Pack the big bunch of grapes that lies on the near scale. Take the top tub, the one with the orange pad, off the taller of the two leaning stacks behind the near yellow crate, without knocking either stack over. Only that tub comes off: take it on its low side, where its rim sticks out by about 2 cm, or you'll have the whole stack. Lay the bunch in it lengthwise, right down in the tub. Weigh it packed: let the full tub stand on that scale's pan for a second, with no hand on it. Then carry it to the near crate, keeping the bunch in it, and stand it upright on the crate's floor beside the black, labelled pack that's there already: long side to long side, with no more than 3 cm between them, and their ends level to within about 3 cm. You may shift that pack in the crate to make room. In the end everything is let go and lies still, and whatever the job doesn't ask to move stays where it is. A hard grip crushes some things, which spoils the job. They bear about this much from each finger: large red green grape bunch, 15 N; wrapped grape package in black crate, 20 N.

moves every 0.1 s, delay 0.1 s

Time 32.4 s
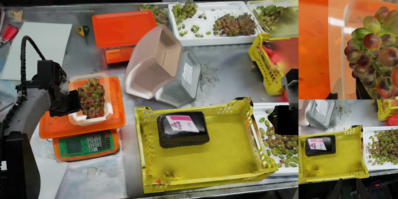C557 R590631323501585553600499500024 L448683357519591536595473518024

R497497501500497502500
R496498501
R496498500
R496498500
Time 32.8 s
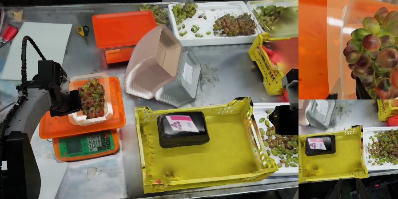C557 R590631323500585553600499501024 L448682357519591537594473519024

R497498500
R498499500
hold
hold
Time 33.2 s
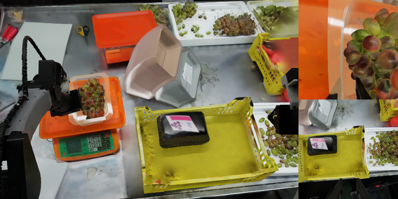C557 R589631323498585553600501503024 L448682357518591537594473520024

hold
hold
hold
L500500500500501500476
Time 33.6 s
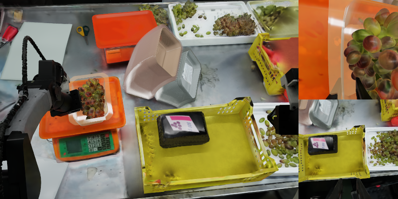C557 R589631323498585552600501503024 L448683357518591537594474520024

L500500500500501500476
L500500500500501499492
hold
hold
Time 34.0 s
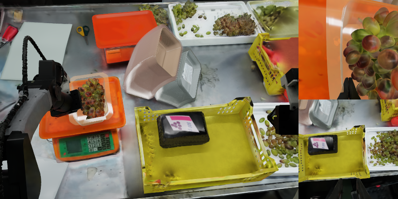C557 R589631323498585552600501503024 L448683357518591537595474519002

hold
L500487500
L500474500
L503459499500501500499
L505446499501502500499
L518440497504510499499
L530437498508517498499
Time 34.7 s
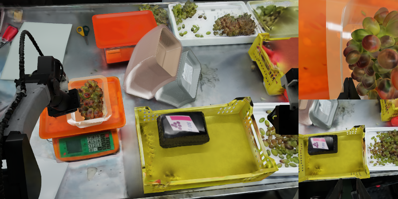C557 R589631323498585552600501503024 L448678353516595527595478522002

L543444496511524497499
L550449492512528496499
L552451490512529494499
L552448491514529493499
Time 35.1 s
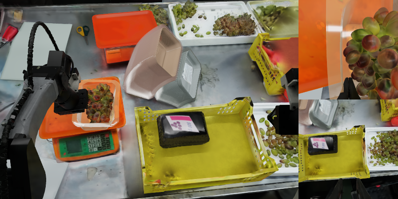C557 R589631323498585552600501503024 L459675349520596518598480501002

L553446493515529492499
L554444494516529491499
L542446499516522490499
L544450497515522489499
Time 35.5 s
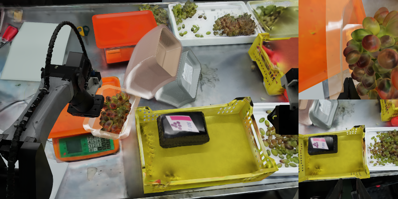C557 R589631323498585552600501503024 L471673344524596512595479475002

L546452495514522489499
L542453497513519489499
L554455493512523488499
L556458491510524488499
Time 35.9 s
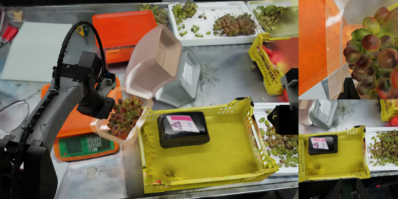C557 R589631323498585552600501503024 L480671342526596510589480459002

L545460496510519488499
L548465497509520488499
L550471496508521488499
L546474497507518489499
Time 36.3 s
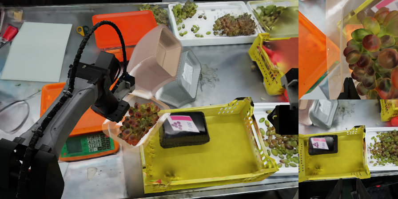C557 R589631323498585553600501503024 L490669340529596507580481443002

L551475494506520489499
L553473493506521488499
L548472495506519488499
L551472493505520488499
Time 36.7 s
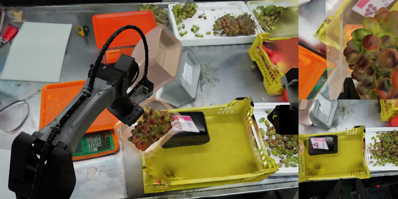C557 R589631323498585553600501503024 L502671338529596503568481429002

L552473490504521488499
L547472492503518488499
L550473489503520488499
L551473486502521488499
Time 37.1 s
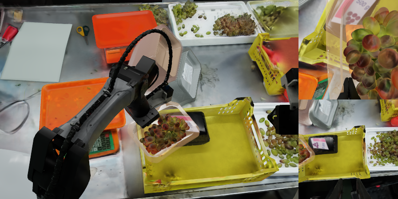C557 R589631323498585553600501503024 L513672337529596498554482418002

L546473487502519488499
L548477485501520488499
L548480483500521489499
L543480486500518489499
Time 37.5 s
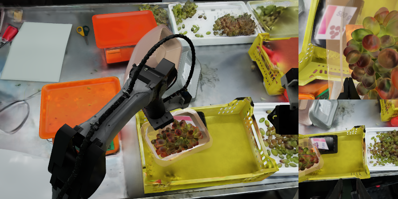C557 R589631323498585553600501503024 L524673335528596493538483409002

L542489485500517488499
L538497485500517489499
L535497487500515489499
L531502491500512488499
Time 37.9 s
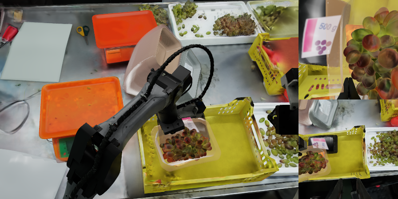C557 R589631323498585553600501503024 L532680332525596488524482405002

L528501495501509487499
L524498497502507487499
L521495497501506487499
L520494495500505488499
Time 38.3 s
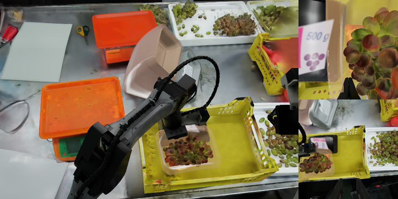C557 R589631323498585553600501503024 L536688333526596489518484403002

L520493494499505489499
L519492494499505489499
L519490494499504489499
L518489494499504489499
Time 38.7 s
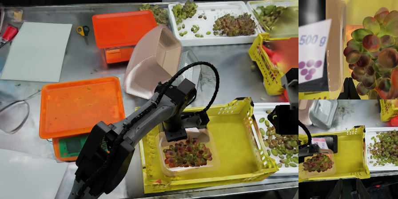C557 R589631323498585553600501503024 L537692333526596489516485402002

L518487494499504490499
L517487493498504490499
L517487493498503490499
L516485493498503490499
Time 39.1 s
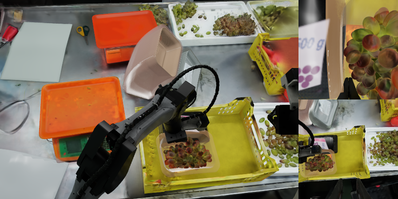C557 R589631323498585553600501503024 L537695333526596489514485402002

L515482493498503490499
L515480493498503490499
L515479493498502490499
L515479493497502491499
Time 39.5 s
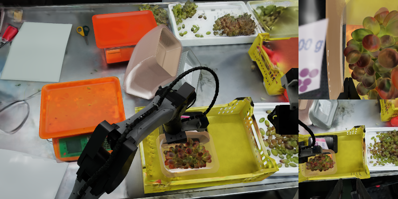C557 R589631323498585553600501503024 L537696333526596490514486402002

L515478493497502491499
L514478493498502491499
L514479495498502491499
L512480497499501492499
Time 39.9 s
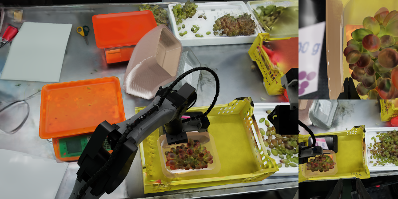C557 R589631323498585553600501503024 L539696331529595487512483402002

L509481500500501493499
L505484501501500495499
L502488501501500497499
L500490501
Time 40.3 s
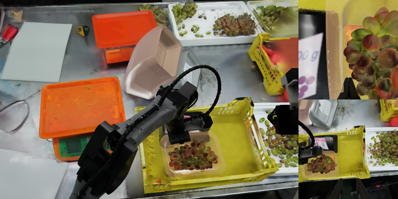C557 R589631323498585553600501503024 L541693331533593486511482402002

L500492502
L499495501
hold
L499501501
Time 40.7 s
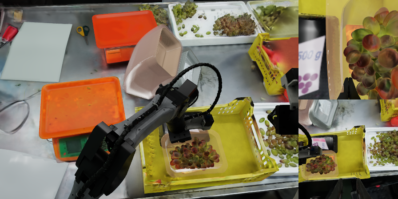C557 R589631323498585553600501503024 L542690331535593487510483402002

L499503500
L499503500
L499503500
L499503500
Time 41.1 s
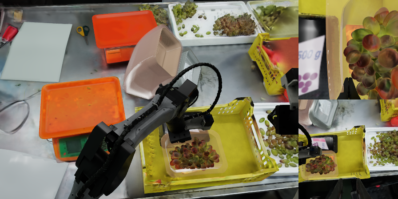C557 R589631323498585553600501503024 L541690331534593487510483402002

L499503500
L499511499
L500519497
L500526495
L500528495
L502521496
L504517499
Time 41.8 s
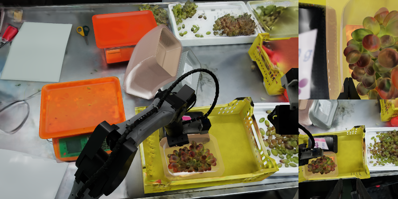C557 R589631323498585553600501503024 L540697330533593486510481402002

L504516499
L502517499
L501517497
L500517497
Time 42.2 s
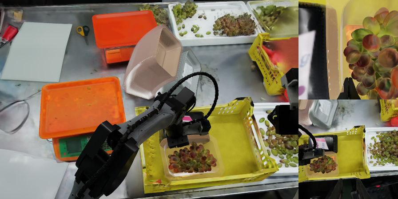C557 R589631323498585553600501503024 L541699330535593487510483402002

L501519497
L500520497
L500519496
L499518496
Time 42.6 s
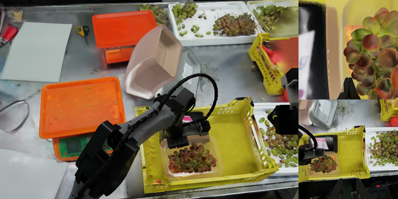C557 R589631323498585553600501503024 L542700331536593488510484402002

L499517496
L499516496
L499516496
L499517495498500503499
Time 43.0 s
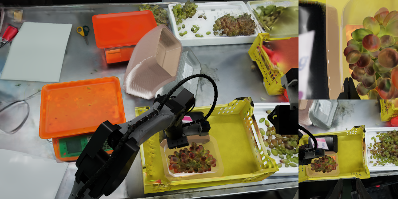C557 R589631323498585553600501503024 L542700331536593489510484402002

L499516495498500503499
L499514496498499503499
L498514498498499502499
L496512499
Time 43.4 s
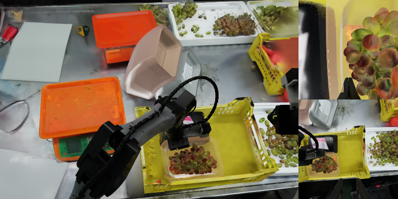C557 R589631323498585553600501503024 L542702329535593488510483402002

L496508500
L497503501
L497503501
L498503501
L498502500
L498502500
L499502500
L499503500
L499502499
L499502500
L499502500
L499502500
L499502499
L499502500
L499502500
L499502500
L499502500500500501517
L499502500500500501517
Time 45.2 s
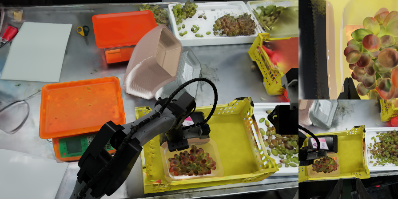C557 R589631323498585553600501503024 L542703329535593487510482402005

L499502500500500501513
L497502501
L497502501
L497502501
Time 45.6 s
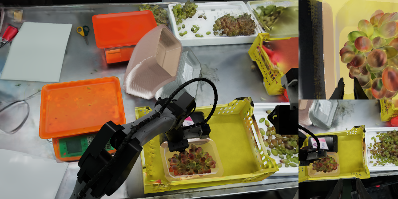C557 R589631323498585553600501503024 L543703329536592486510482402018

L493491503
L489480504
L485467506
L481454508
L476439509503500498500
L474427508504500495500
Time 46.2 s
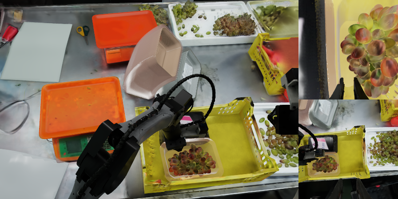C557 R589631323498585553600501503024 L538699330533593484511479403018

L470418506505500491500
L469417503505500489500
L472427500503500489500
L475440495502501491500
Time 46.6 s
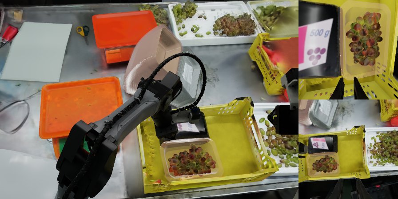C557 R589631323498585553600501503024 L529678333541591490512483402018

L484462492500502494500
L492475492500502496500
L497481493501502497500
L498482495502501497500
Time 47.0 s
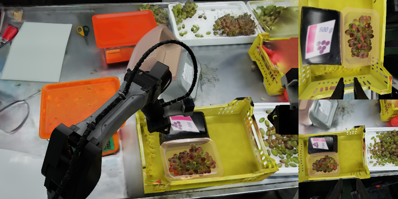C557 R589631323498585553600501503024 L526673332543589488511481402018

L498482496502501497500
L498482496502501497500
L498483497502501498500
L499488498
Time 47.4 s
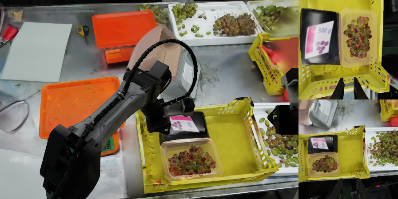C557 R589631323498585553600501503024 L525670331545589488510482402018

L499494500
hold
hold
L501500502
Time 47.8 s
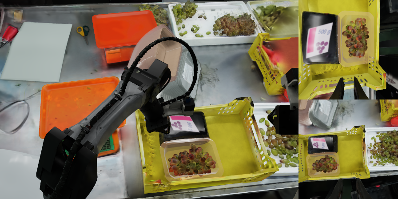C557 R589631323498585553600501503024 L525669331545589488510482402018

L501500502
L501500502
L501500502
L501501502
L500502501
L500502501
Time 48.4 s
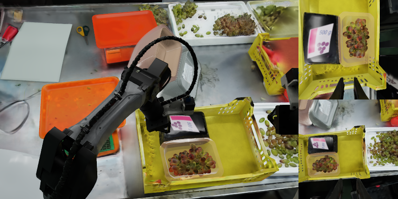C557 R589631323498585553600501503024 L525668331545588489510483402018

L500502501
L500502501
L500502501
L500502501
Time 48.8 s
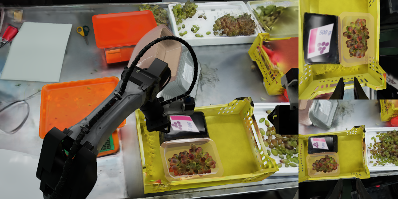C557 R589631323498585553600501503024 L525668331545588489510483402018

L500502500
L500502501
L500503500
L500503500
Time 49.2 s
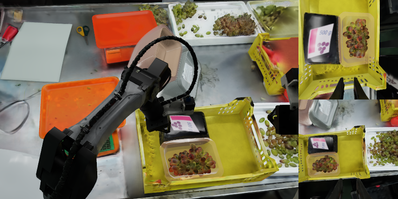C557 R589631323498585553600501503024 L525668331545588489510483402018

L500502500
L499503500
L499503500
L499503500
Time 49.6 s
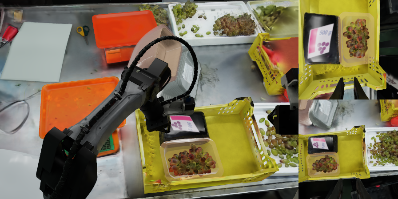C557 R589631323498585553600501503024 L525668331545588489510483402018

L500502500
L500502499
L500502499
L500502500
L500502500
done
